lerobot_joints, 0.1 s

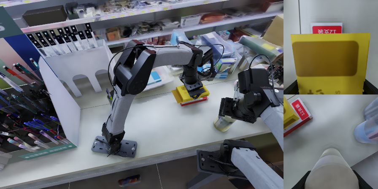R joints 3 41 38 -62 5 12, 169 -239 120, 42 -7 -91, -17 -98 0, 64. L joints -46 118 96 -55 4 20, 303 -101 83, 10 -22 -97, -92 -40 -1, 87. Camera -180 19 630, 61 18 -77, 17 -98 -9
{"right_j1.pos": 2.8, "right_j2.pos": 41.1, "right_j3.pos": 37.9, "right_j4.pos": -62.4, "right_j5.pos": 5.4, "right_j6.pos": 11.6, "right_grip.pos": 70, "left_j1.pos": -45.9, "left_j2.pos": 117.6, "left_j3.pos": 96.0, "left_j4.pos": -54.8, "left_j5.pos": 4.4, "left_j6.pos": 20.3, "left_grip.pos": 94}

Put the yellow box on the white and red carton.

{"right_j1.pos": 2.8, "right_j2.pos": 41.1, "right_j3.pos": 37.9, "right_j4.pos": -62.4, "right_j5.pos": 5.4, "right_j6.pos": 11.6, "right_grip.pos": 54, "left_j1.pos": -45.1, "left_j2.pos": 122.6, "left_j3.pos": 100.1, "left_j4.pos": -54.8, "left_j5.pos": 5.9, "left_j6.pos": 23.8, "left_grip.pos": 77}
